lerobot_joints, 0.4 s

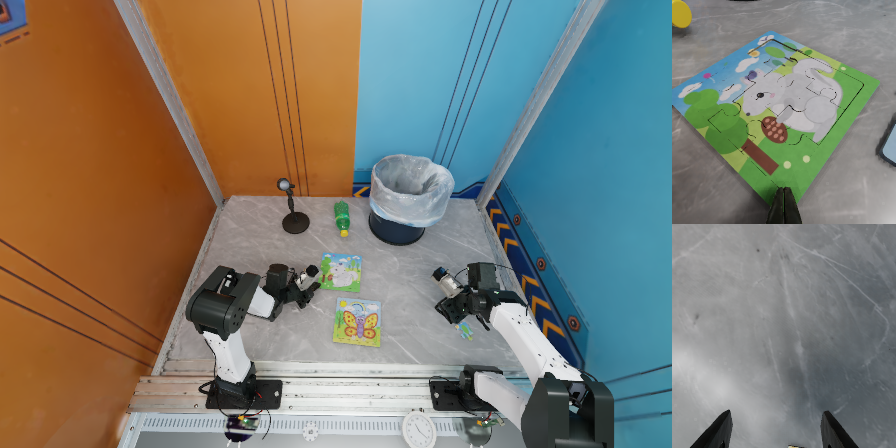R joints -3 62 35 -40 -14 -35, 233 -278 81, 38 21 -90, 56 -83 5, 53. L joints -15 105 26 41 34 25, 325 122 17, 49 -71 -51, -83 -56 -2, 0. Camera -122 48 897, 64 1 -77, 1 -100 -1
{"right_j1.pos": -3.4, "right_j2.pos": 62.0, "right_j3.pos": 34.7, "right_j4.pos": -40.3, "right_j5.pos": -13.7, "right_j6.pos": -35.5, "right_grip.pos": 57, "left_j1.pos": -14.7, "left_j2.pos": 105.0, "left_j3.pos": 25.8, "left_j4.pos": 41.3, "left_j5.pos": 34.1, "left_j6.pos": 25.1, "left_grip.pos": 0}

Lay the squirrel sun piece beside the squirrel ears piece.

{"right_j1.pos": -22.1, "right_j2.pos": 58.1, "right_j3.pos": 28.3, "right_j4.pos": -44.4, "right_j5.pos": -18.8, "right_j6.pos": -48.9, "right_grip.pos": 58, "left_j1.pos": -14.7, "left_j2.pos": 105.4, "left_j3.pos": 25.4, "left_j4.pos": 38.5, "left_j5.pos": 33.0, "left_j6.pos": 24.8, "left_grip.pos": 0}
